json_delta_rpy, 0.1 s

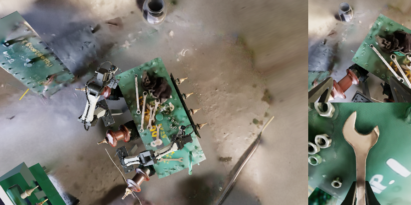R 457 -209 18, 6 6 -100, 73 -69 1, 14. L 212 386 326, 43 27 -86, 53 -85 -1, 94. Camera 423 35 2001, -1 4 -100, 92 -40 -3

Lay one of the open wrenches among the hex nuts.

{"right": {"position": {"x": 0.3, "y": -0.1, "z": -1.6}, "grip": 0.00}}
